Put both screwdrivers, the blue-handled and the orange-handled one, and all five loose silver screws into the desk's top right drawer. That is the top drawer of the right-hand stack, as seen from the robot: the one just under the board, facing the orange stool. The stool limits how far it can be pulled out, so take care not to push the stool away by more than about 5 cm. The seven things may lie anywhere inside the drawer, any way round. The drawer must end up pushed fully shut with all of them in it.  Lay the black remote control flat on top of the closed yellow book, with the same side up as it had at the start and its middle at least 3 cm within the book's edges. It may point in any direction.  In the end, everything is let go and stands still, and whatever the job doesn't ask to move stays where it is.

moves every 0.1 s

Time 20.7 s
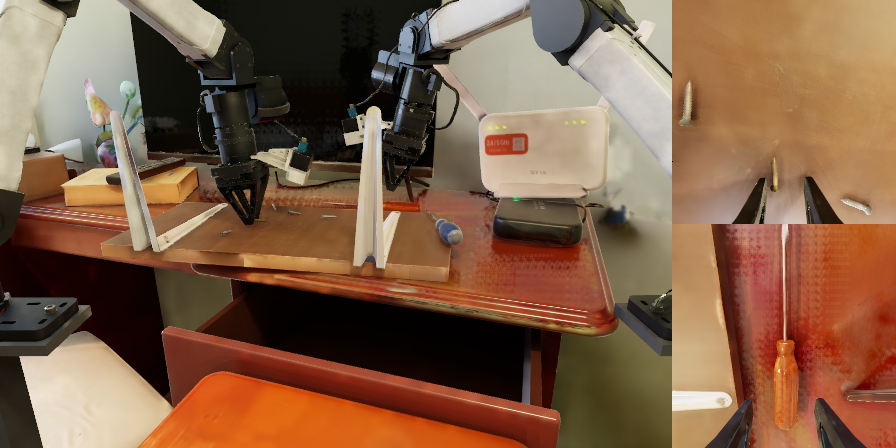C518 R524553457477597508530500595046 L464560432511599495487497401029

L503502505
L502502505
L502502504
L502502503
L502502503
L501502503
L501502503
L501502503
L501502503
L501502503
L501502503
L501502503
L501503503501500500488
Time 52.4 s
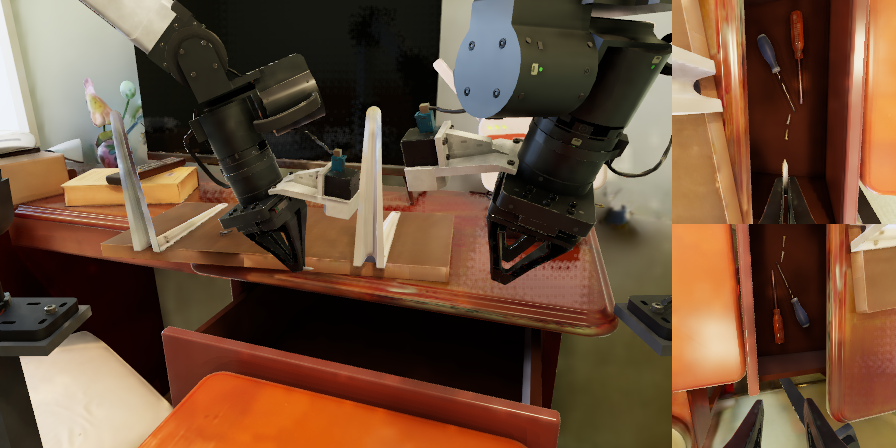C518 R535546346482592535540475588031 L487558378535593503463517409006

L501493499
L501494500
L501495500
L501497500
L502498500
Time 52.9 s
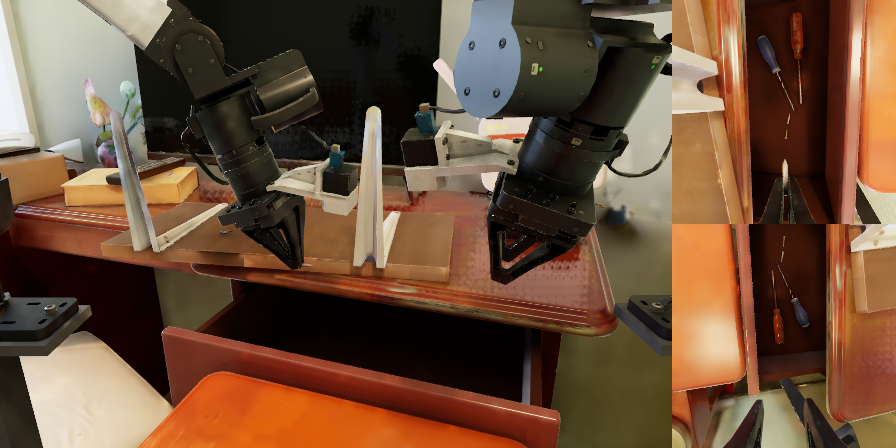C518 R535546346482592535540475588031 L487557378536593503463517409006

L502498501
L502498501
L502498501
hold
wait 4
L503512501500500498495
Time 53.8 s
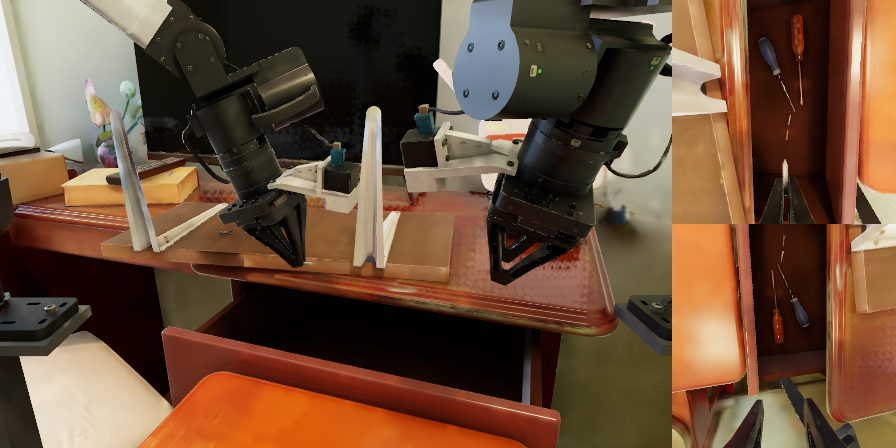C518 R535546346482592535540475588031 L487556378536593503463517409006

L507524502501500496495
L505544502501500497495
L501563501
L498570500
L500566500
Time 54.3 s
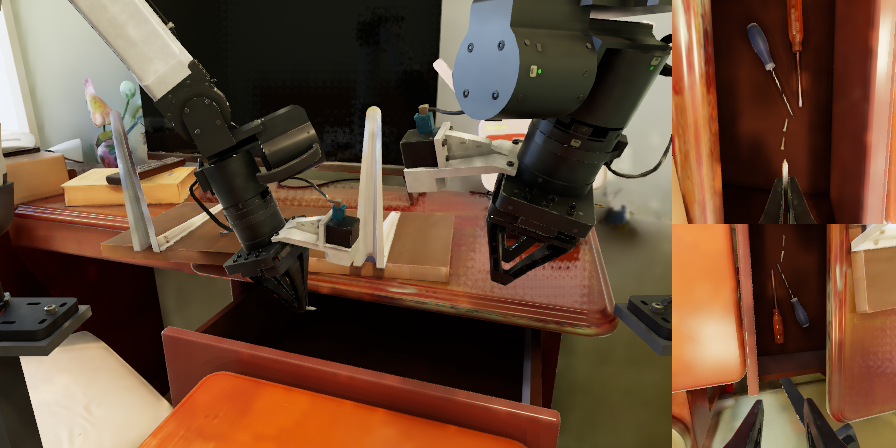C518 R535546346482592535540475588031 L487573378536593503463517409006

L504556504501500497495
L507549508501500496495
L508545512502500496495
L507544515503500496495
L504545515507500496495
